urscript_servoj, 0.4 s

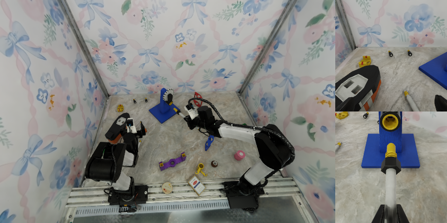R joints 34 96 55 8 -3 -2, 389 -35 136, 66 51 -56, 61 -80 0, 13. L joints -7 89 10 71 -14 1, 359 300 131, 98 11 -14, 11 -99 -2, 93. Camera -123 113 859, 62 -3 -78, -5 -100 1
servoj([0.5867, 1.6792, 0.9512, 0.1372, -0.0472, -0.0401]) # right
rq_move(219) # right
servoj([-0.1169, 1.5555, 0.1781, 1.2384, -0.2429, 0.0102]) # left
rq_move(0) # left

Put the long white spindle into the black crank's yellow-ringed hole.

servoj([0.5869, 1.6622, 0.9502, 0.1853, -0.0463, -0.0290]) # right
rq_move(255) # right
